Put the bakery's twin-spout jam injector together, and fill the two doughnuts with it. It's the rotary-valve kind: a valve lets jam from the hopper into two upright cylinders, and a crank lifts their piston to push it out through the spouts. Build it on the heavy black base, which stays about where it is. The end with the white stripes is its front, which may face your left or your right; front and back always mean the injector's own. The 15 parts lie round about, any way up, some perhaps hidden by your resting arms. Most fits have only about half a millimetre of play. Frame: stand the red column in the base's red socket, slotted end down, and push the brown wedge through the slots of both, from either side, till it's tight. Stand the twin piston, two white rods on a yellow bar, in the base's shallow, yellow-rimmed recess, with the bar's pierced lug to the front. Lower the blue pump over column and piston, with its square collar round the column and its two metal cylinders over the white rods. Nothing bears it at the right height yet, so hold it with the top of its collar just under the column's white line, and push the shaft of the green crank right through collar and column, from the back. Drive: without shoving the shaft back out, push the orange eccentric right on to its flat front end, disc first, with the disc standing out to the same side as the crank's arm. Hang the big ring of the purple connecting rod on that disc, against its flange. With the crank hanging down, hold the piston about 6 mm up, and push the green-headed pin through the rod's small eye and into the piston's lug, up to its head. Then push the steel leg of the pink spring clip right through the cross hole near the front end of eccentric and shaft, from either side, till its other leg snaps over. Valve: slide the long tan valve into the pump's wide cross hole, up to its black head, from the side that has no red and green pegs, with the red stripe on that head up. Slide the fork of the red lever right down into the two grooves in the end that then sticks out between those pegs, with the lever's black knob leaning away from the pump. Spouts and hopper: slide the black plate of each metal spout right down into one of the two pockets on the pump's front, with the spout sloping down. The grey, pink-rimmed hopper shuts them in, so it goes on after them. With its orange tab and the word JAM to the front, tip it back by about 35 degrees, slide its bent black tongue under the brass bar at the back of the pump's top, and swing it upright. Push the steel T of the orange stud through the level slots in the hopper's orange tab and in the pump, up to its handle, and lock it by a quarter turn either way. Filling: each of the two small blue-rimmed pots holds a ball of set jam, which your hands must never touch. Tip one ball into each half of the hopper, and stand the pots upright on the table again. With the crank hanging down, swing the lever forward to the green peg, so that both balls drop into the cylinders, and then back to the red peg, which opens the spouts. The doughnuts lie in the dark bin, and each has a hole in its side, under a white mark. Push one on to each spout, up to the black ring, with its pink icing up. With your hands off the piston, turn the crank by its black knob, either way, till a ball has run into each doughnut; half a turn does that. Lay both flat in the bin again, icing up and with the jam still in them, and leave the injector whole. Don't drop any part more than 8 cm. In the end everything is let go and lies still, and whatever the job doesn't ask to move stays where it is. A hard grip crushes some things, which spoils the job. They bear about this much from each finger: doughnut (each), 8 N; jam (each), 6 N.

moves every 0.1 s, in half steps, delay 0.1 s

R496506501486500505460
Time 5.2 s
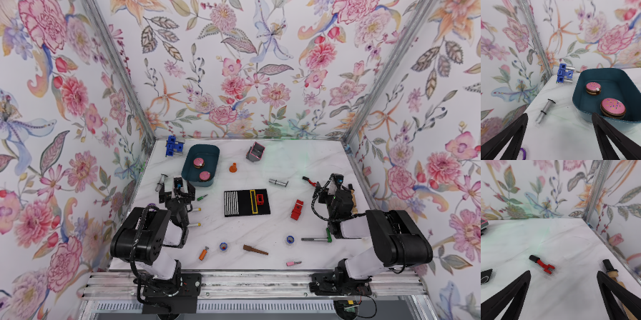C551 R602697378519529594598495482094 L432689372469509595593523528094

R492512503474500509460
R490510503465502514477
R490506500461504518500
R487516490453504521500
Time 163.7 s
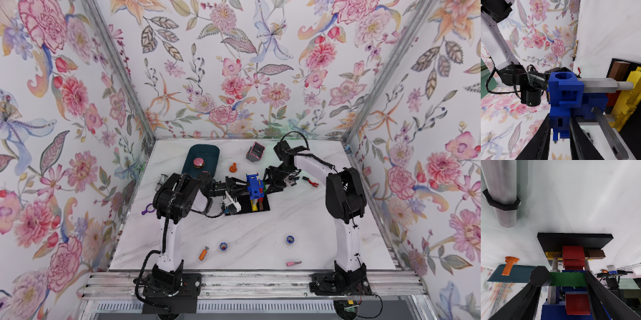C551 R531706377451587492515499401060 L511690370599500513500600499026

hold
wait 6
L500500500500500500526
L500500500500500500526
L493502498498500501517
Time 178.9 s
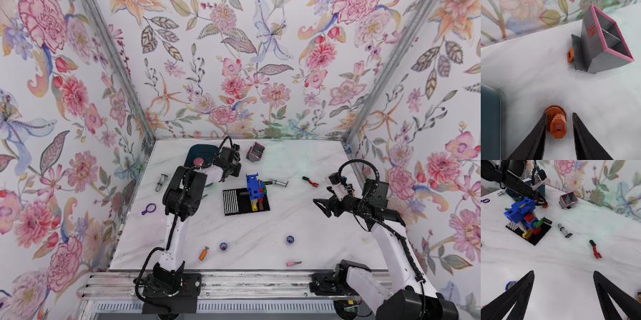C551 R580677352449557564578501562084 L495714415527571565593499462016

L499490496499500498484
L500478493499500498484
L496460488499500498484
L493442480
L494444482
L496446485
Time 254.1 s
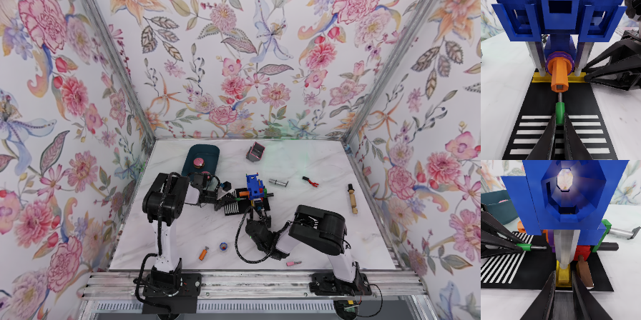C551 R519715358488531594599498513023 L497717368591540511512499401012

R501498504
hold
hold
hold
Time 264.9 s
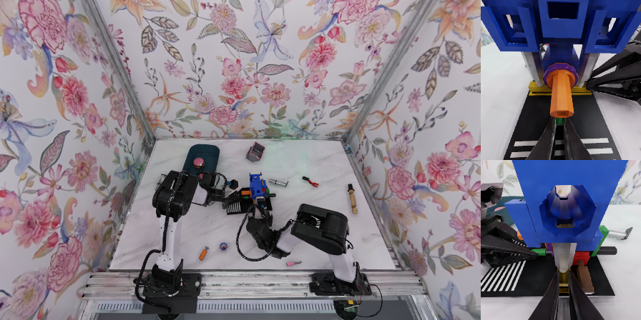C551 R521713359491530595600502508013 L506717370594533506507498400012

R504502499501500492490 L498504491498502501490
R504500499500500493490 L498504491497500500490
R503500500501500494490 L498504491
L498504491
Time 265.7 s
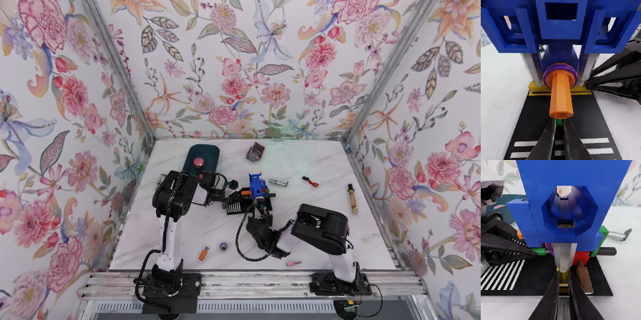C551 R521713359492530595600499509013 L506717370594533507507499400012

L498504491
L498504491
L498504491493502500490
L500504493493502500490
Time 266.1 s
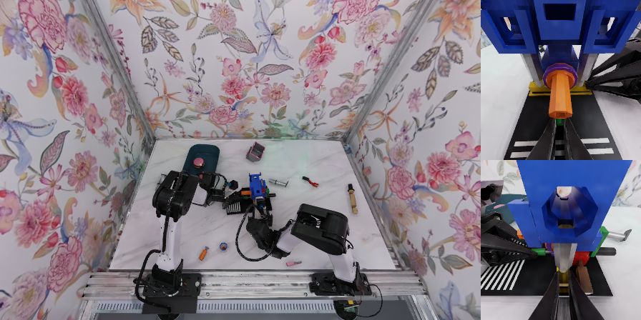C551 R521713359492530595600499509013 L506717370594533507507500400012

L500504493493502500490
L500504493
L500502493
L500504493
L500504493
L500502493
L500502493
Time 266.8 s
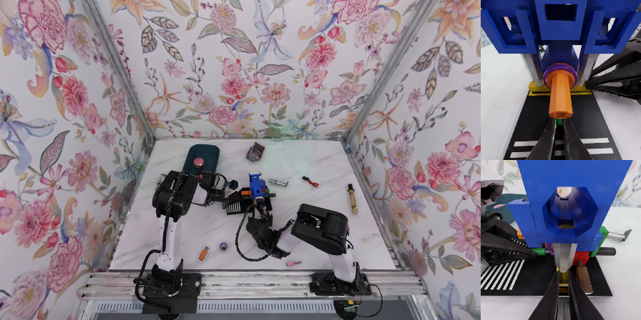C551 R521713359492530595600499509013 L506717370594533506507499400012

L500502493
L501502494
L499502496
L501502494
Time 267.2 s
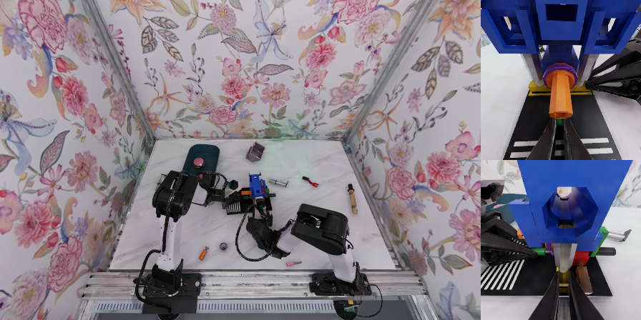C551 R521713359492530595600498509013 L506717370594534506507498400012

L508502497498500501505
L513500497
L517498499
L520498500
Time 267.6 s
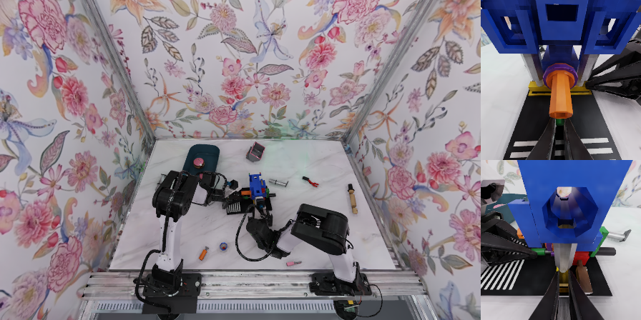C551 R521713359492530595600498509013 L506717370594534506507498400012

L526498501498500504500
L530498500
L534496502
L531498501
L527496502
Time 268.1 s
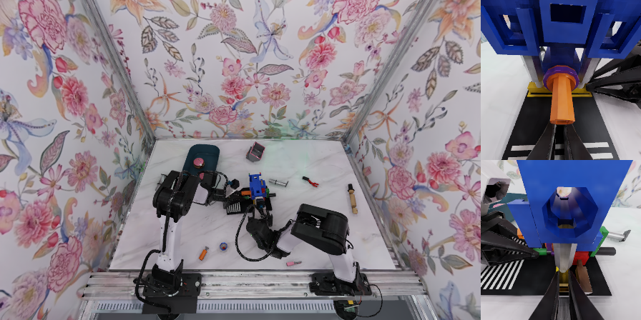C551 R521713359492530595600497509013 L508717370594535505508495400012

L523496500
L521496501
L521498501
L521496501
L521496501
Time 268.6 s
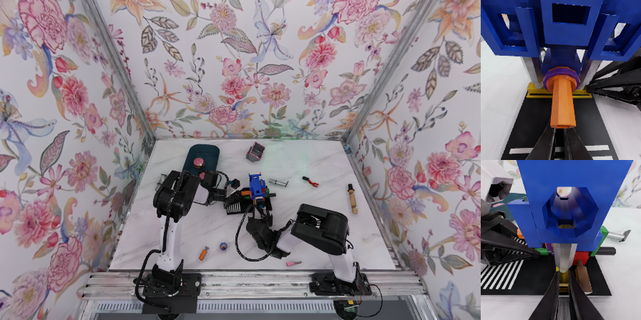C551 R521713359492530595600497509013 L508717370594535505508494400012

L518498501
L517496502
L514496502
L511496502
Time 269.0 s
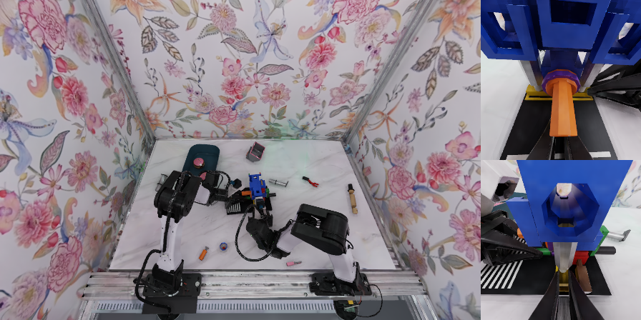C551 R521714359492530595600497509013 L509717370593536506508494401012

L510496503507502500500
L507496502
L506496501
L506496501
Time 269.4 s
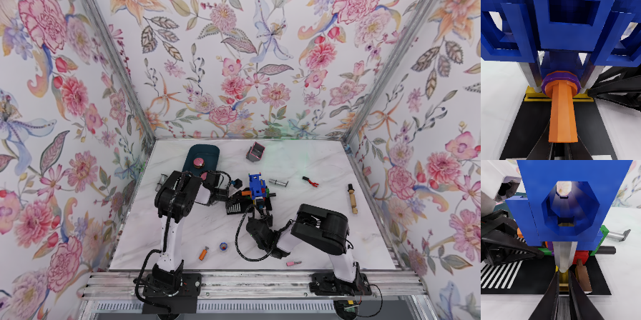C551 R521714359492530595600497509013 L510717370593536506508494401012

L504496502
L504496502
L504496502
L504496502
L504496502
L504496502
L503496500
L503496500
L504496502
L501498502502500499514
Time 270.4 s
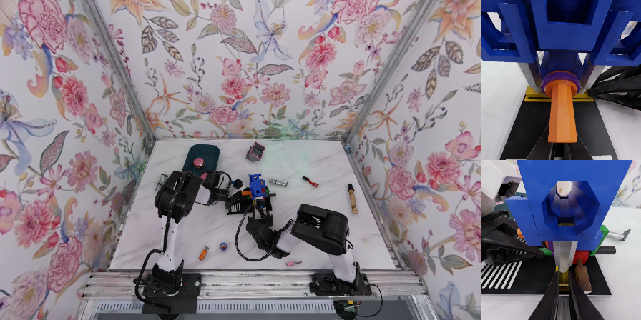C551 R521714359492530595600497509013 L510717370593536506508495400012

L498500501500500500506
L487496503
L470494507
L461490505
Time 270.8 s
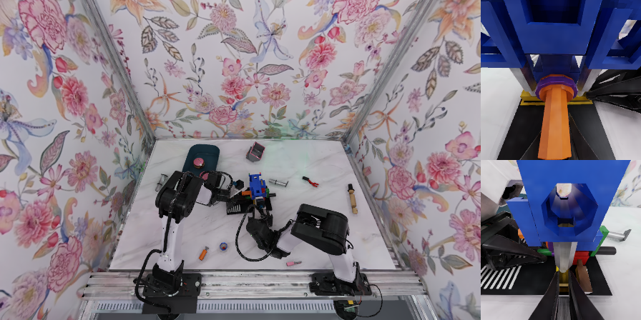C551 R521713359492530595600498509013 L511717369593537505506497400019

L452486504
L447482503493494498500
R506502501 L448482504493494498500
R508502501 L451480505494494499500
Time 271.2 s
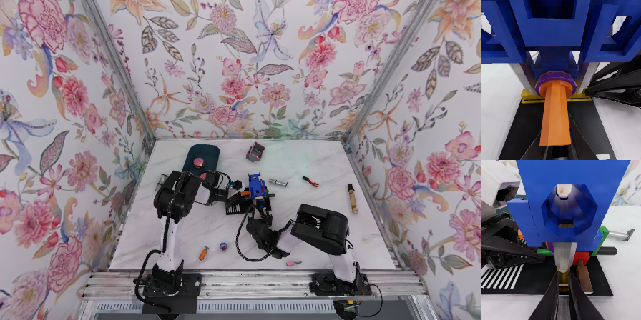C551 R520713359490530595599501510013 L508717369593536504505497400019

R508502501501504494490 L452478506496494498500
R508502501501502494490 L454478505496494498500
R506502501 L452476506496494498500
R506502501 L458478507496492498500
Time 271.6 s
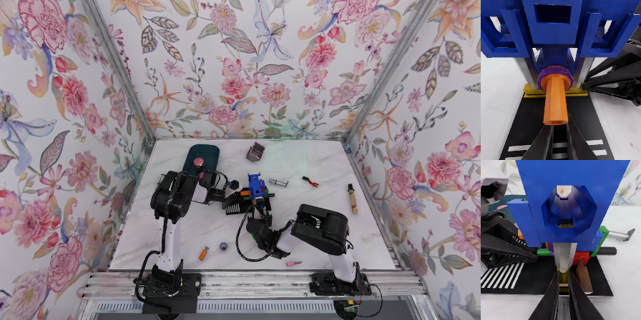C551 R520713359490530595599500511013 L505716368593537503505497400019

R506504501 L463480508496492498500
R506504501 L467480523504490499500
R506504501 L468476537511488502500
R506504501 L468478540512486503500
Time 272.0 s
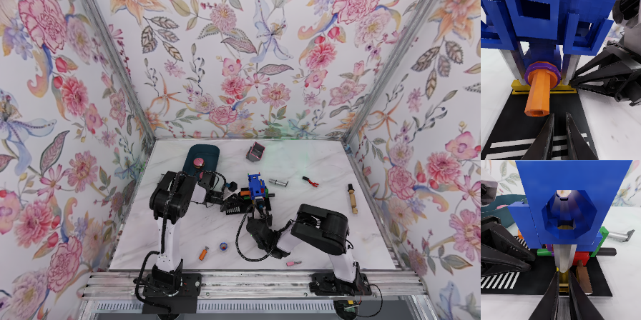C551 R520713359490530595599500511013 L505717363594535497501489401018

R504504499 L469478541512484503500
R504504499 L473480541512486503500
R504504499 L481488532510488503500
R504504499 L490498520507492502500
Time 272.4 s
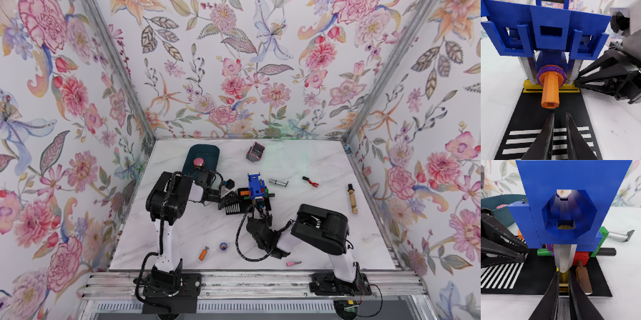C551 R520713359490530595599499511013 L501714367594535503506492400018

R504504499 L497502512504496502500
R504504499 L500500507
R504504499
R504504499
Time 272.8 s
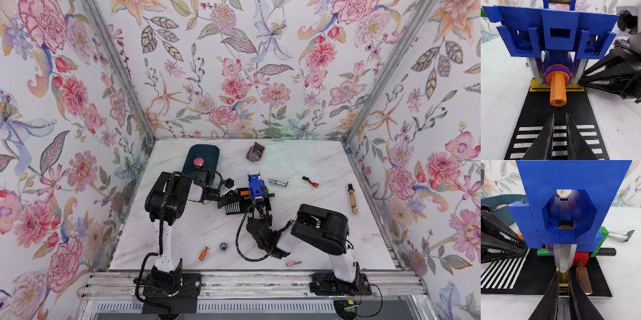C551 R520713359490530595599499511013 L501714368593536505507495400018

R504502499
R504504499
R504502499
R502502499500502500514
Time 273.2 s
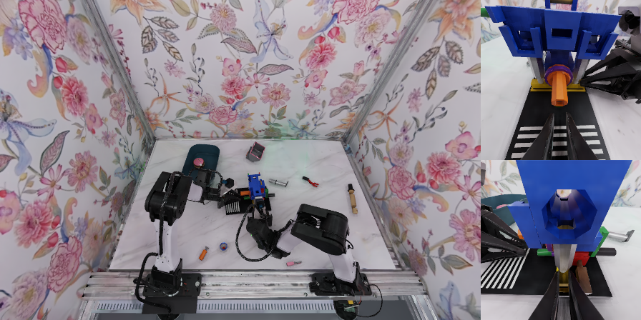C551 R520713359490530595599499511013 L501714368593536505507495400018

R500500500500500500513
R501498492500500500511
R501498482
R504496469
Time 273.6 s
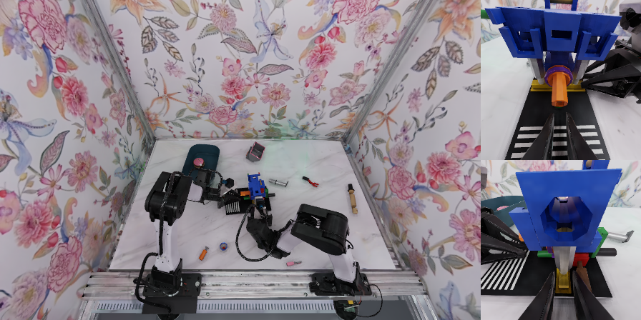C551 R520712359490529595599500510025 L501714368593536505508495400018

R508494464
R513492465
R514492472
R516496475
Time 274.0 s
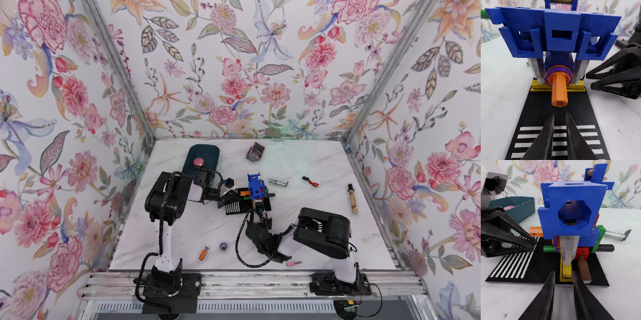C551 R519711354489528595599500512025 L501714368593536505508495400018

R516500475
R517502477
R515500476
R515500481
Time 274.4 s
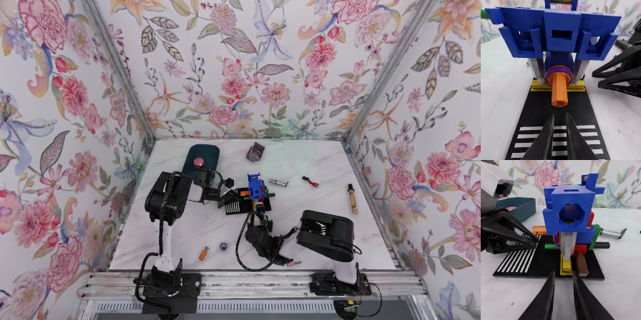C551 R519710351489528595599500512025 L501714368593536505508495400018

R515502486
R516504491
R514504492
R512504493
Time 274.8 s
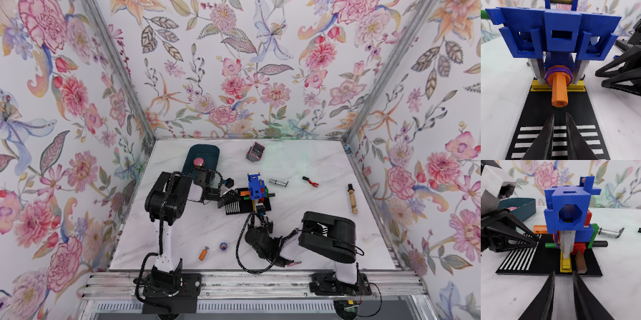C551 R519710350489528595599500511025 L501714369593536505508495400018

R512504493
R508502494
R505502496
hold
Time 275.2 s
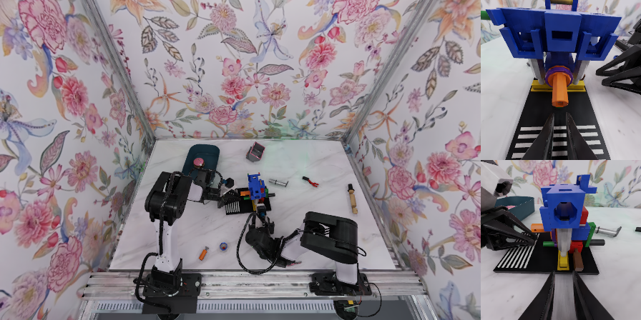C551 R521710350490529595599499511025 L501714369593536505508495400018

hold
hold
hold
hold
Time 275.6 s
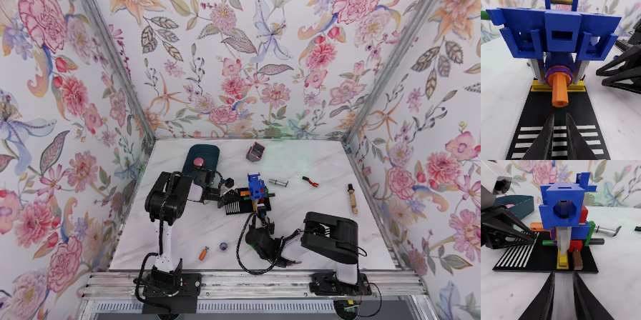C551 R521710349490530595599499511025 L501714369593536505508495400018

L507490500504498495520
L516478501507498487520
L521470501509496483512
L524466499511496482500
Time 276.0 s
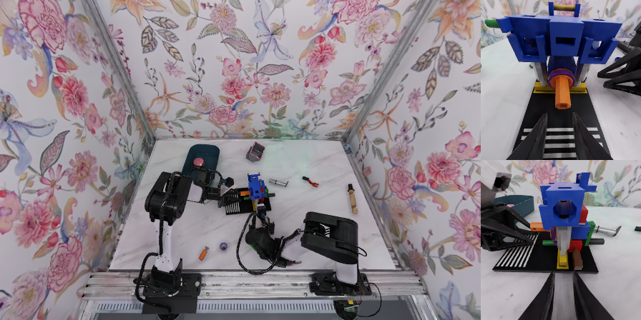C551 R521710349490530595599499511025 L502712370594532507509496400038

L527472499509498486500
L527480502507498490500
L524490502504498495500
L520498500
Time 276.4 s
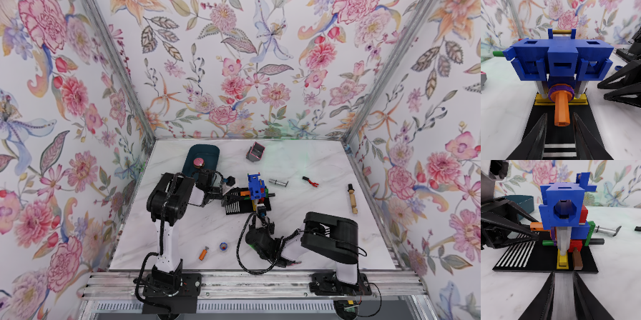C551 R521710349490530595599499511025 L506708370596526509509500400038

L519506498
L518510501
L515512503
L509514506
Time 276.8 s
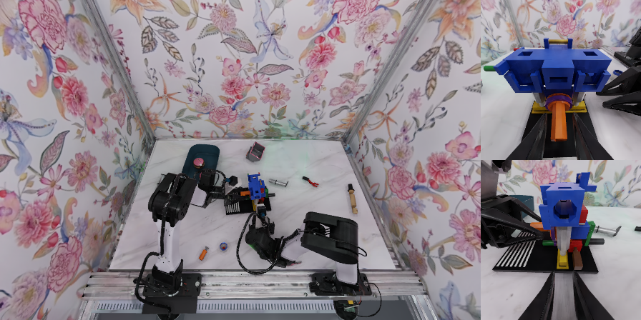C551 R521710349490530595599499511025 L509707369597525507508499400038

L505516506500494503500
L503516508501494504500
L502518506501496504500
L502518506
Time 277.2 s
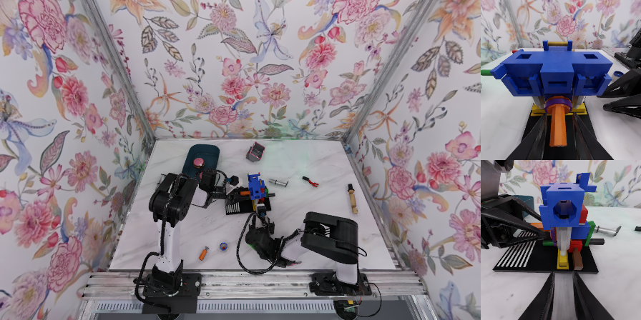C551 R521710350490529595599499511025 L510706369597525508508499400038

L502518506
L501516504
L501510504
L500504503
